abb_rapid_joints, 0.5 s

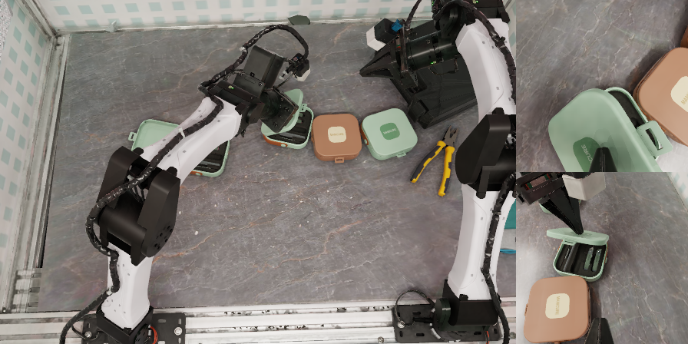R joints -1 137 134 -83 -56 -87, 477 -176 163, 5 82 -57, 100 -6 1, 0. L joints -33 122 96 -28 9 12, 444 -11 92, 41 -44 -80, -74 -67 -1, 0. Camera -20 47 880, 37 1 -93, -3 -100 -2
T_ROB_R: MoveAbsJ [-0.8,137.0,134.3,-82.8,-55.8,-86.8], vmax, fine, tool0;
T_ROB_R: g_MoveTo 0.0;
T_ROB_L: MoveAbsJ [-32.7,121.7,96.0,-28.2,9.4,12.4], vmax, fine, tool0;
T_ROB_L: g_MoveTo 0.0;

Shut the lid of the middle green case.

T_ROB_L: MoveAbsJ [-36.0,125.7,92.6,-20.3,7.5,9.8], vmax, fine, tool0;
